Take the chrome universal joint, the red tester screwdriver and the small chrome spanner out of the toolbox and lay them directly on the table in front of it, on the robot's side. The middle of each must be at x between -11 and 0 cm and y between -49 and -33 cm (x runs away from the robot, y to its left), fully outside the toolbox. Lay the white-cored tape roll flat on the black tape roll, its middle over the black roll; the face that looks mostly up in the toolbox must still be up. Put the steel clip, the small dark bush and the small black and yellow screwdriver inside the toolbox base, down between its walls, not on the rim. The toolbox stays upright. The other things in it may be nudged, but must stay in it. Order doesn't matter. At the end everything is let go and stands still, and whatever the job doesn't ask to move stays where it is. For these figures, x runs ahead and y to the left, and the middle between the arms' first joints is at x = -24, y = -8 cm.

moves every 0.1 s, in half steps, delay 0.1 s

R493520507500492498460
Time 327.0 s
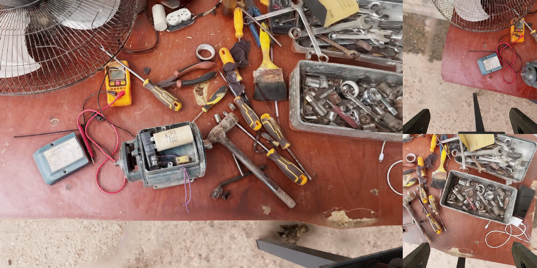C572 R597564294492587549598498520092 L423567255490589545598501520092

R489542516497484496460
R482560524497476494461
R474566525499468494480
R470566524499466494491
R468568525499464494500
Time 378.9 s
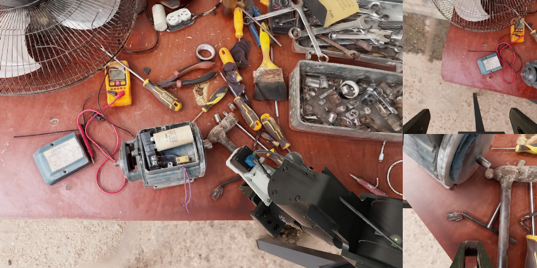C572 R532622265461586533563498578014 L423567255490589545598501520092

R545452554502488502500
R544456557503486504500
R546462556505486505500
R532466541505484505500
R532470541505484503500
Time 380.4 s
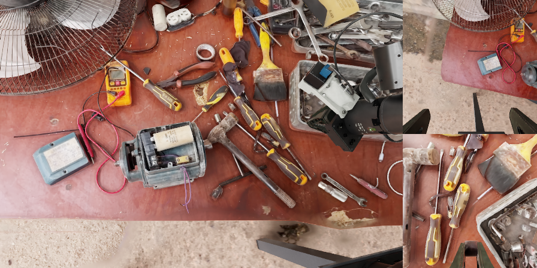C572 R567618298471592525562498579014 L423567255490589545598501520092

R538480550504488501500
R535496546506488499500
R537512546504488499500
R542522547504490497500
R533536543504492497500
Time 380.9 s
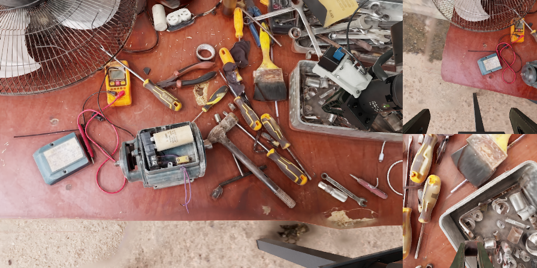C572 R577623307475595521560498580014 L423567255490589545598501520092

R521540537507492497500
R516540528506492497500
R513526514504494497500
R513528502498496498500
R510528500
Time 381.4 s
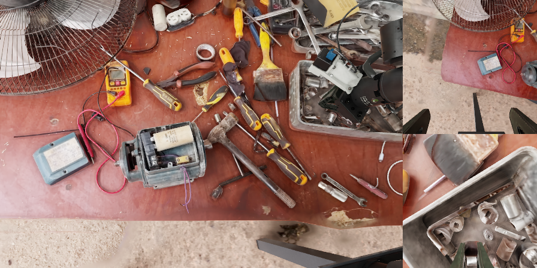C572 R580631313476595522558496581014 L423567255490589545598501520092

R510532498496498499500
R509526494
R509522492496498499500
R507520495
R507520495496498501500
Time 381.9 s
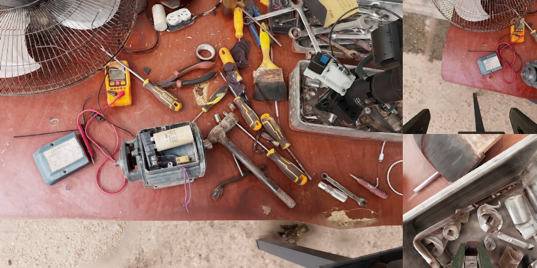C572 R580635314477595519558498582014 L423567255490589545598501520092

R509522492
R509520492496498499500
R507516493
R505510493
R505506493
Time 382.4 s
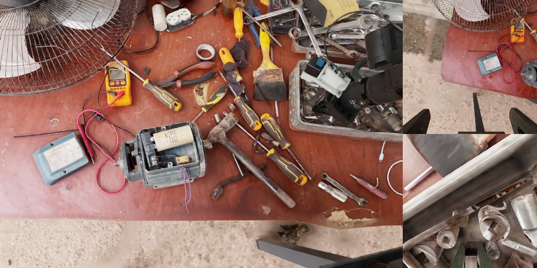C572 R580639314477596517558499581014 L423567255490589545598501520092

R505504493
R505504493
R505504493
R505504493
R505504493
R503500495
R502498498500500502514
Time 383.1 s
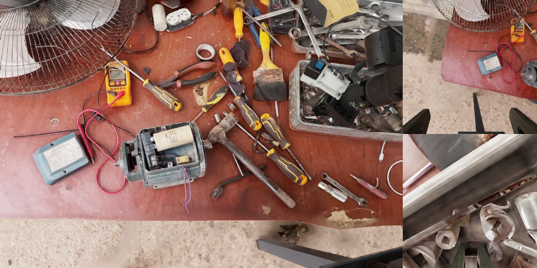C572 R581640313477596516557500582014 L423567255490589545598501520092

R500496500500500502509
R500496500
R496494501
R496494501
R496494501
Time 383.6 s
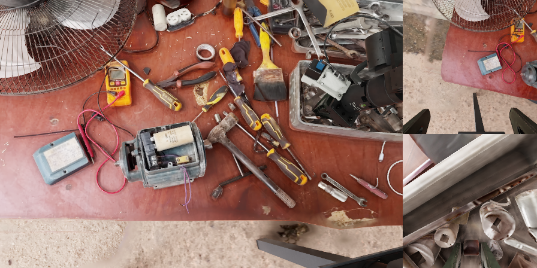C572 R581640312477596516557500582023 L423567255490589545598501520092

R496496501
R496496501
R496496501
R498496500
R498496502
R498496502
R500496502
R500496502
R500496502
R500496502
hold
R500496502
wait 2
R500478502504500501500
R500460502508500500500
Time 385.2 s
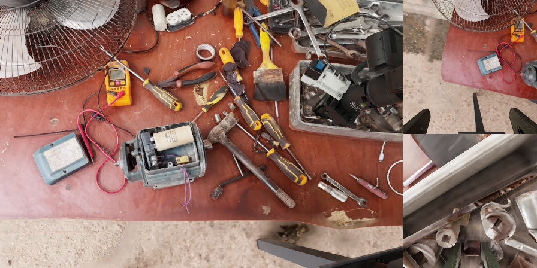C572 R581639312477596516557500582023 L423567255490589545598501520092

R501442506515500501500
R502436508516500501500
R517436515515494495500
R535438524514486489500
R557458544517482484500
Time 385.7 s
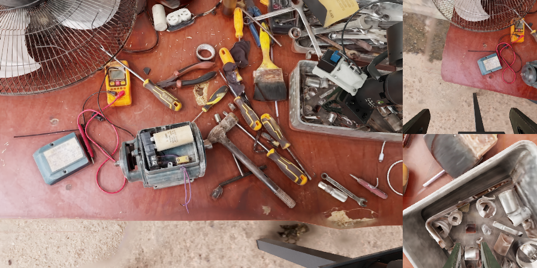C572 R583627312476595523556494583023 L423567255490589545598501520092

R572474557521480482500
R576494555519480480500
R571510549515480481534
R559524543509482482534
R550532535505484485517
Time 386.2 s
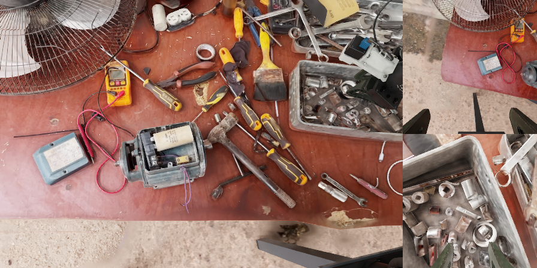C572 R596623321480592533547480586056 L423567255490589545598501520092

R541528533506486487500
R534524528504490487500
R523526522500492490500
R516530519497496493500
R516534517495498495500
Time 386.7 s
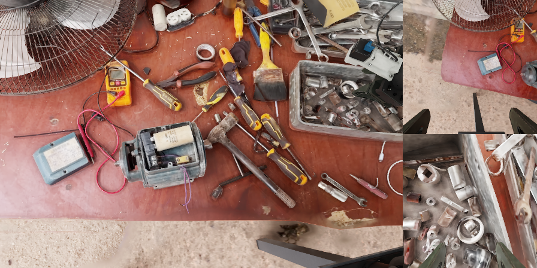C572 R600625324482592534540476588057 L423567255490589545598501520092

R515536515493500495500
R515536513493500495500
R513534514493500495500
R511528512495500495500
R511524512
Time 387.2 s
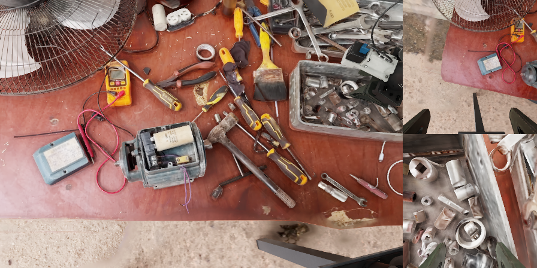C572 R601629324482593531540478589057 L423567255490589545598501520092

R510520510
R510520510
R510520510
R510520510
R510516508
R507508507
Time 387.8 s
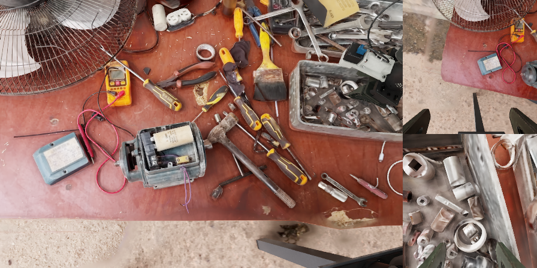C572 R601631325483594529539479590057 L423567255490589545598501520092

R505502505
R503500504
hold
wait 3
R500512500498500502500
R500520500496500503500
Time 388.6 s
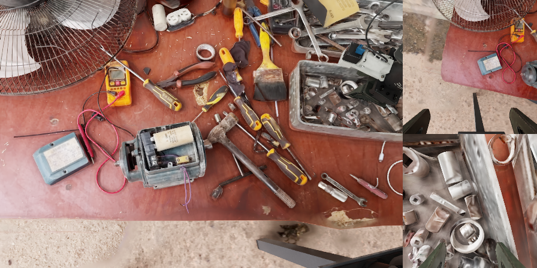C572 R602631326484594530539478589057 L423567255490589545598501520092

R500520498
R498518498496500503500
R496516499496498503500
R495518497
R496518499496500503500
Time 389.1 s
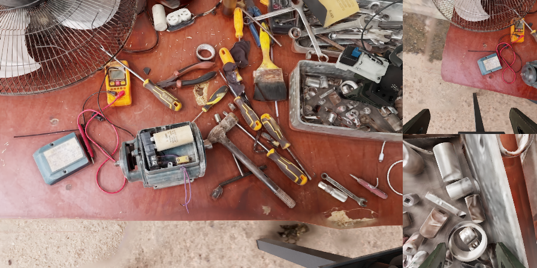C572 R603636326484595527540481590057 L423567255490589545598501520092

R496516499496500503500
R496520499
R496516499
R496508501
R496508501
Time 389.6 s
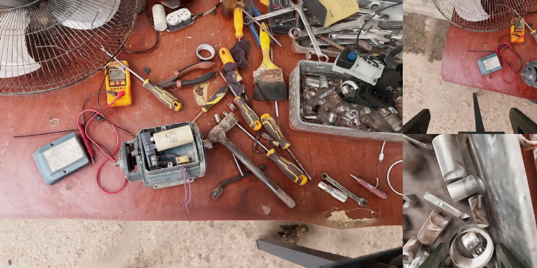C572 R603638325484595525539483590057 L423567255490589545598501520092

R496508501
R496508501
R496508501498500502495
R496506501498500502495
R496504499498500502492
R496498499500500502492
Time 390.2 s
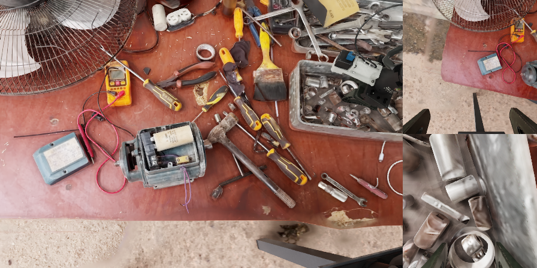C572 R603639326484595525539483590050 L423567255490589545598501520092

R496496499500500502492
R495496497498500502492
R495496497498500502492
R495496497498500502495
R498496498500500500495
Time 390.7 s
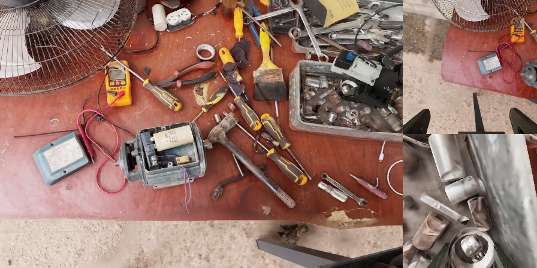C572 R602639326483595525539483590045 L423567255490589545598501520092

R498496498500500500506
hold
hold
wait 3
R498478500504500499500
R498458502508500498500
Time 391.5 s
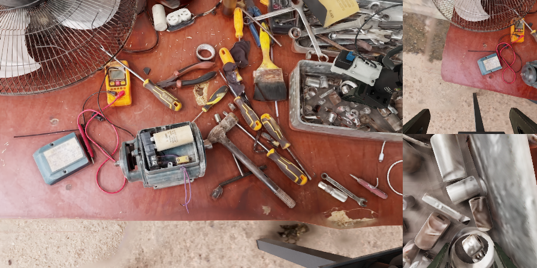C572 R602639326483595525540484590045 L423567255490589545598501520092

R499434504516500499500
R500414510522500498500
R492402510516504501500
R483402505509506504500
R457410519508512509500
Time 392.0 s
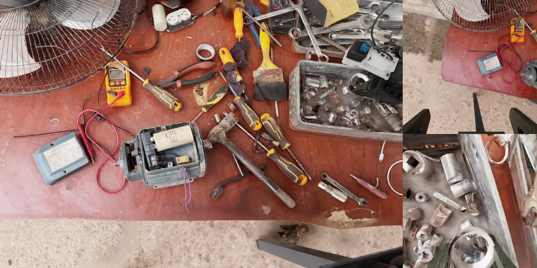C572 R602627325483594529541480589045 L423567255490589545598501520092

R426416529508516511500
R406442530506516511500
R407466526504518511500
R415484523502520510500
R447494519501518506500
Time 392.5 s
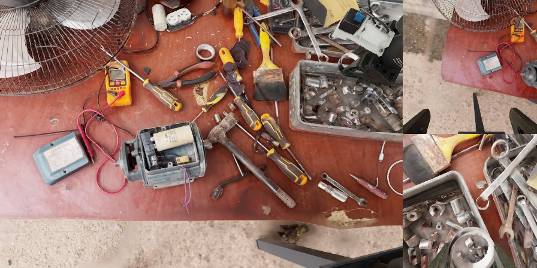C572 R585615329478592532549481585045 L423567255490589545598501520092

R448500524501518504500
R442506528501518504500
R426510531499518504500
R445514523498514502500
R446514525498516502500
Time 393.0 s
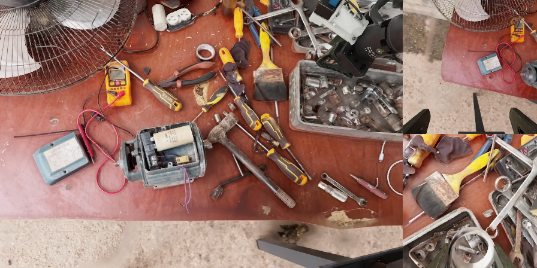C572 R570613332476591534555484582045 L423567255490589545598501520092

R440512528500516502500
R427510533501518504500
R443512523500514502500
R446512525500516502500
R441512530500516502500
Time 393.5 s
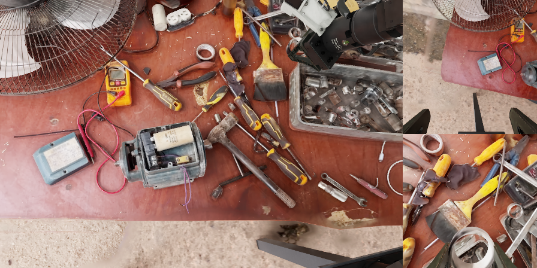C572 R558613335474590535561487578045 L423567255490589545598501520092

R427512534501518504500
R443516521500514502500
R445516521498516500500
R440514528500518502500
R427514533500518502500
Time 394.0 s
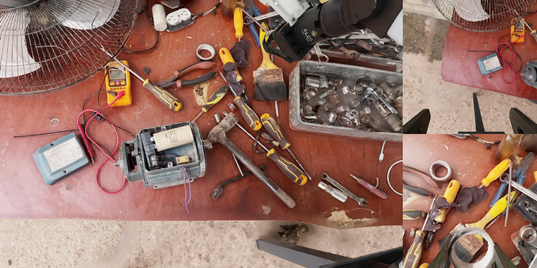C572 R544613340472589537568491573045 L423567255490589545598501520092

R445520519498514500500
R444520517498514500500
R441518522498516502500
R428516530500518502500
R445520519498514500500
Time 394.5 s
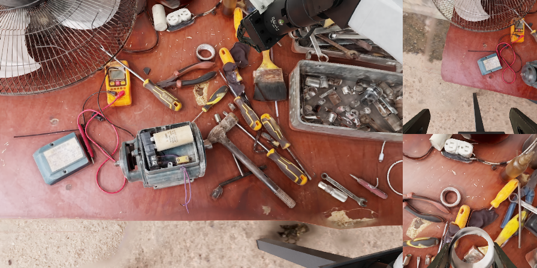C572 R529612344470588538573495569045 L423567255490589545598501520092

R445534519498516500500
R443542523498518502500
R444546527500518502500
R456562515498516500500
R473564509498514500500
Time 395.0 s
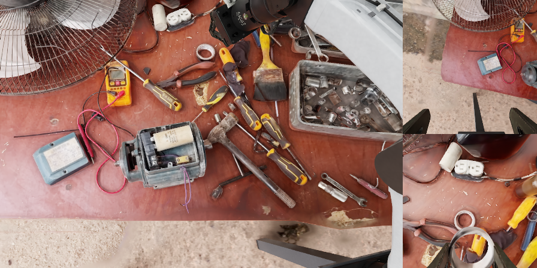C572 R516617346469587538577500564045 L423567255490589545598501520092

R486560513502514500500
R495562507499512496500
R500570498495510493500
R500564498494506491500
R501564496496504491500
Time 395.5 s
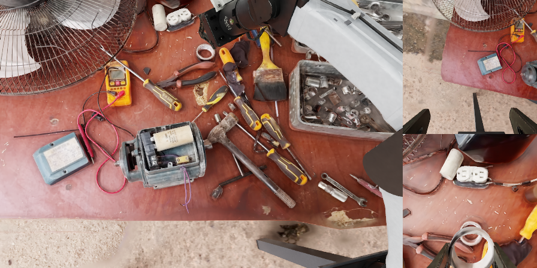C572 R513620348467585542580502560045 L423567255490589545598501520092

R504564497496504489500
R506562497496504489500
R506562497496504489500
R504564497496502489500
R504558497496502489500
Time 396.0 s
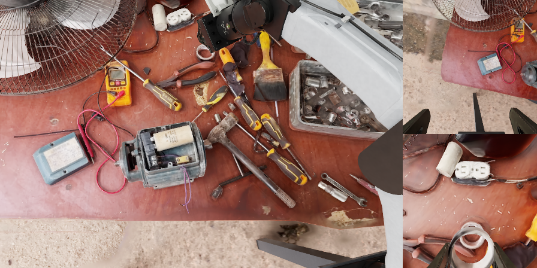C572 R513624348468586541581503559045 L423567255490589545598501520092

R504554497496502489500
R504546497498502490500
R504536499500502492500
R504532499500502492500
R504534497500502492500
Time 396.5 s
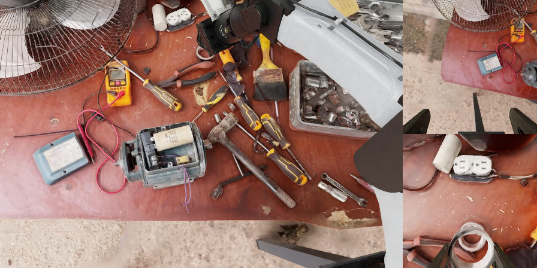C572 R513627349469586540581502558045 L423567255490589545598501520092

R505534495498502492500
R505530495497500493500
R506520499
R504508501
hold
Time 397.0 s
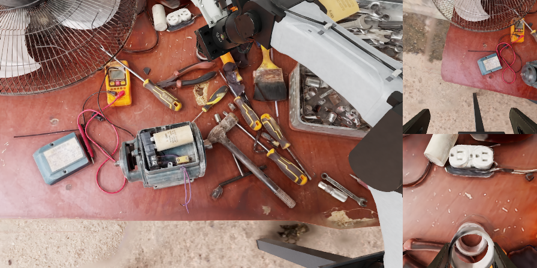C572 R513632348472588539582500558045 L423567255490589545598501520092

R500492502
R500494500
R498492502
R498492502
R499492504
R499492504
R498492502
R498492502
R501502504
R503508506500502500500
R503516506
R501516504
R501522504
R500528502
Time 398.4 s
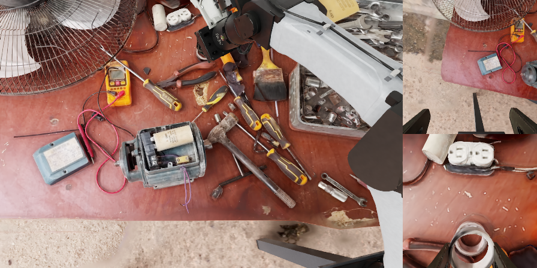C572 R513632348472588539581500558045 L423567255490589545598501520092

R502534500496500499500
R506540497493500497500
R505538495493502497500
R506526497
R504516497
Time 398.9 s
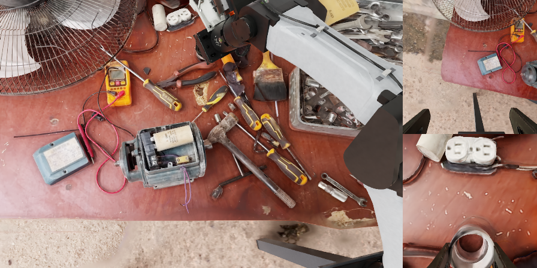C572 R513635348473588539581500558045 L423567255490589545598501520092

R504514497
R504514497
R504514497
R504514497
R504514497
R504514497498500498517
R504512497498500498517
R504510497498500498510
R502506500
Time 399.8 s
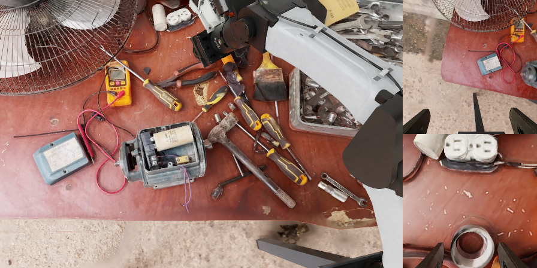C572 R513636348473589538581500558061 L423567255490589545598501520092

R502504500
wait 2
R502496502
R502496502
R500496502
R500496502
R500496502
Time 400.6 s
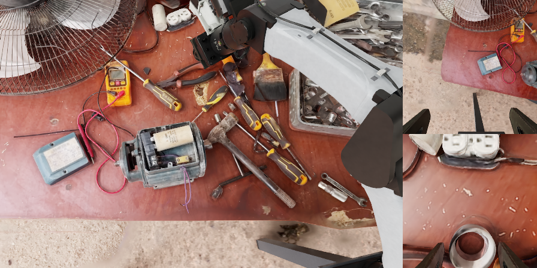C572 R514638348474589537581500558061 L423567255490589545598501520092

R500494502
R500494502
R500494502
R500496502
R500496502
R500496502
R500496502
R498474502503500504500
R498454502505500505500
R500438500503508507500
R498422498504516509500
R495410497501528514500
R492398500500538518500
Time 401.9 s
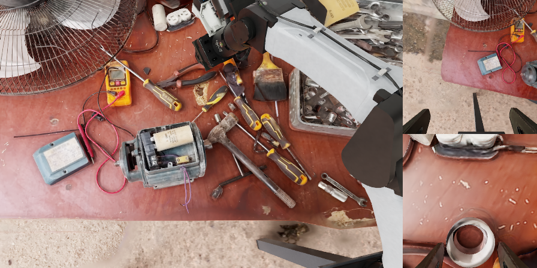C572 R516638346476591533585502553061 L423567255490589545598501520092

R491402494498544519500
R489410488498548521500
R492428477496550519495
R492436469496550519495
R494446458493550518492
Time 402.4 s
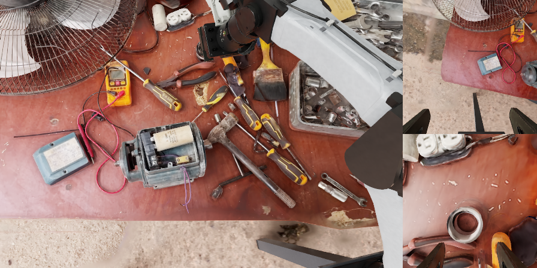C572 R518631344480592533596512526057 L423567255490589545598501520092

R495458452489548516492
R497464454489550514492
R499468453487550515492
R499468451489550514492
R499466451489550514492
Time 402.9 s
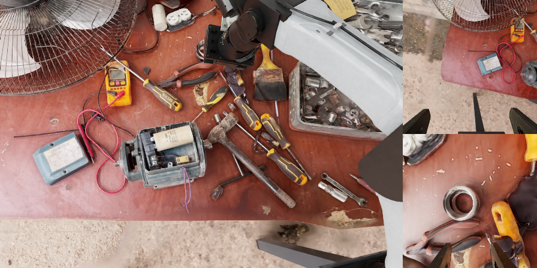C572 R520631336483595528598519494042 L423567255490589545598501520092

R499464451489550514492
R499464451489550514495
R501466451489548514500
R498468449487548515500
R498470449487548517500
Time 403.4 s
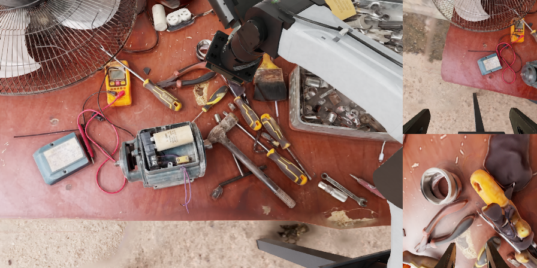C572 R523631329486596522590522462035 L423567255490589545598501520092

R494472448487548517500
R493478452487546517500
R490482457487542517500
R488480468492528514500
R485484476496516509500
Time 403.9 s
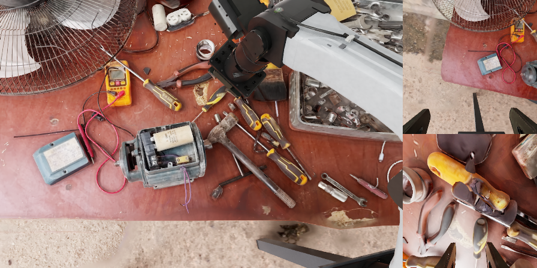C572 R525633322487598516574521436035 L423567255490589545598501520092

R484482481499506506500
R484486483
R486492480500500502500
R486498480
R486502482498498502500
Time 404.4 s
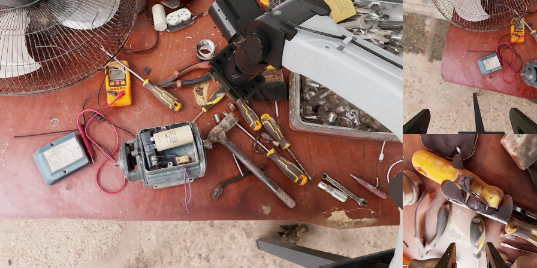C572 R525633322487598515572520433035 L423567255490589545598501520092

R488500482
R489498484
R489498484
R489496486
R489496486
R489496486
R489494488
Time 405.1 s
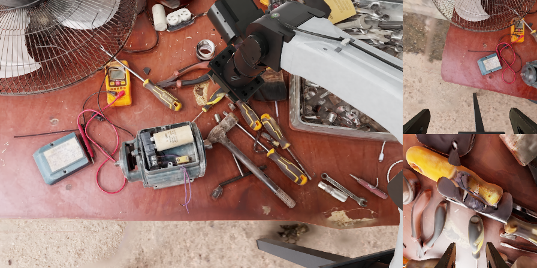C572 R524634320487598514572520433035 L423567255490589545598501520092

R490490492
R493488497
R498488500
R500488502
R500488502
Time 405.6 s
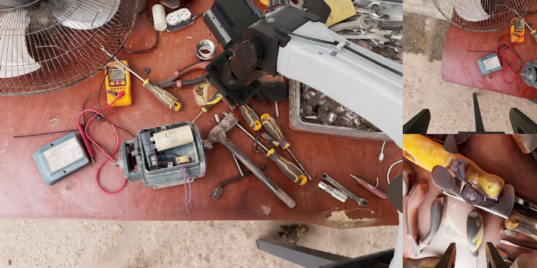C572 R523634319486598514572520434035 L423567255490589545598501520092

R500492502
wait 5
R500512500499498496500
R500520500499496496500
R500520500499496496500
R502528500497496494500
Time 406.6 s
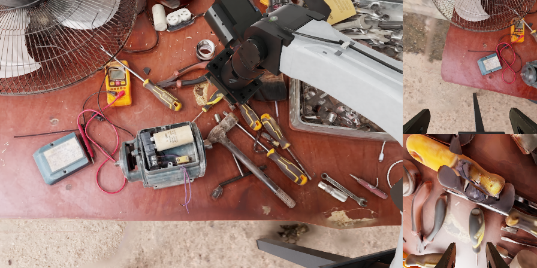C572 R523633320485598515572521434035 L423567255490589545598501520092

R504534497495496493500
R504540497495496493500
R504546497495496493500
R504550497494496491500
R505558495492496491500
R505556493492496489500
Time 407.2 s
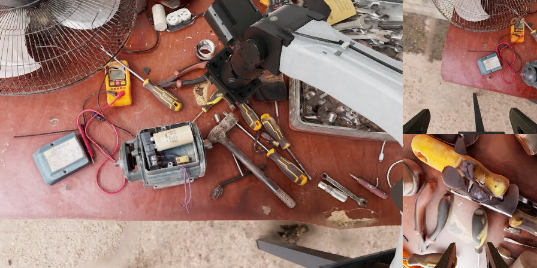C572 R522633320485598516572522434035 L423567255490589545598501520092

R507554493492496489500
R507550493492496491500
R505546493492496491500
R505546493492496491494
R505546493492498491494
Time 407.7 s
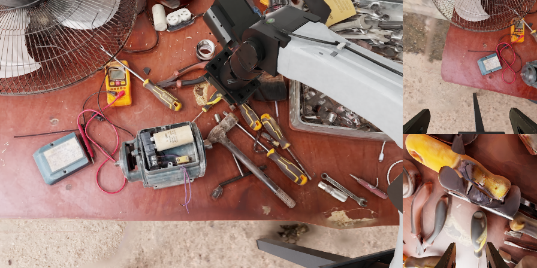C572 R522635320485598515573521435033 L423567255490589545598501520092

R505536495495498493488
R502518498497498496488
R500502500500498498488
R500498502502500500489
R500498502502500500494
